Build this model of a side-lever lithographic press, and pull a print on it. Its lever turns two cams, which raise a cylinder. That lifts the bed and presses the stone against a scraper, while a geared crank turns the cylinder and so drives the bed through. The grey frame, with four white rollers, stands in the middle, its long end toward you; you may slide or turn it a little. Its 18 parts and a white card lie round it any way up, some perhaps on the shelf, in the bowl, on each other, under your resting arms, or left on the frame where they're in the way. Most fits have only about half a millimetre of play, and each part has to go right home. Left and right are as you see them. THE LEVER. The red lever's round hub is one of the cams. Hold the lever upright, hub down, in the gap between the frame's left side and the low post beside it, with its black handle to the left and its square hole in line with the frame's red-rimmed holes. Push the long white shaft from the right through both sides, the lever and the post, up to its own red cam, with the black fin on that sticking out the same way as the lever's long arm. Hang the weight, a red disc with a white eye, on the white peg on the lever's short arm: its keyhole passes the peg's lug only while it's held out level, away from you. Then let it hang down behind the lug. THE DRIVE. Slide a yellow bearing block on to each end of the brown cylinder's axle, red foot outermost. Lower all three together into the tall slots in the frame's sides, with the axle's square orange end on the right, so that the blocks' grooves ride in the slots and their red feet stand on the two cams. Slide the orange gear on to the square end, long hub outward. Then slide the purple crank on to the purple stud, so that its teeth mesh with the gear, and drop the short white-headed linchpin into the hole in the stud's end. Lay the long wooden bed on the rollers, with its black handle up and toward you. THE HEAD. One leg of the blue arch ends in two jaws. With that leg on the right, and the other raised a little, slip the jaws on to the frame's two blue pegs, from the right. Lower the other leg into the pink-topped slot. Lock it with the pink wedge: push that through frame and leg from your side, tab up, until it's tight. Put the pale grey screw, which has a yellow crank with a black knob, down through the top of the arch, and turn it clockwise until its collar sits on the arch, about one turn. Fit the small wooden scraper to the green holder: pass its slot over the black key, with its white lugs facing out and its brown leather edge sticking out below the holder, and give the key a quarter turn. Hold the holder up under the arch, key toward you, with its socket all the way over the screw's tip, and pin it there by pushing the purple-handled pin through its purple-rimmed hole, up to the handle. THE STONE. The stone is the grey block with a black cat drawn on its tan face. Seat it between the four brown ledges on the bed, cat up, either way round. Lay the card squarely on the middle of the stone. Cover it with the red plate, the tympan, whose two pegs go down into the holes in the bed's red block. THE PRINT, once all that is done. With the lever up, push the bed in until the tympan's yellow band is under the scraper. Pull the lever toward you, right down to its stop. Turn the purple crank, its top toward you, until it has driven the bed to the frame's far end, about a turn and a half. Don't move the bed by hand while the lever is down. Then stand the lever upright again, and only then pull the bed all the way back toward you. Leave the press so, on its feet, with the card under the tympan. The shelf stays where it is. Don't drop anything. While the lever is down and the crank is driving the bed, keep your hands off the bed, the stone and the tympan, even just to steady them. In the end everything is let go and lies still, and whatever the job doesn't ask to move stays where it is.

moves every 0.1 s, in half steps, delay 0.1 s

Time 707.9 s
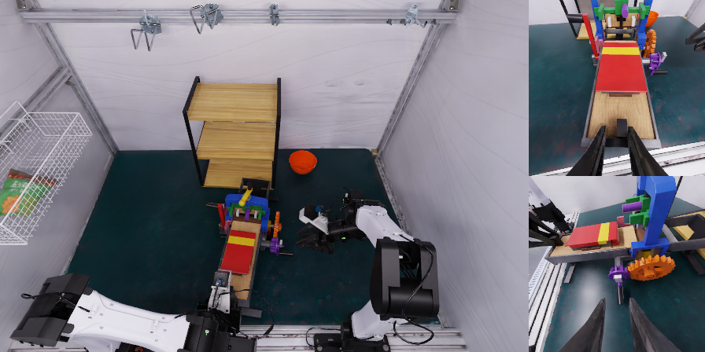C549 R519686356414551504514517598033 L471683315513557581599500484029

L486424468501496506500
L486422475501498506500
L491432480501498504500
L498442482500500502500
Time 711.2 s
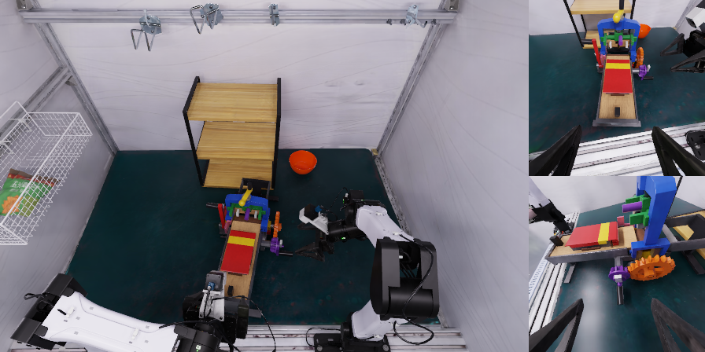C549 R519686356414551504514517598091 L471668310513557581599499484091

done
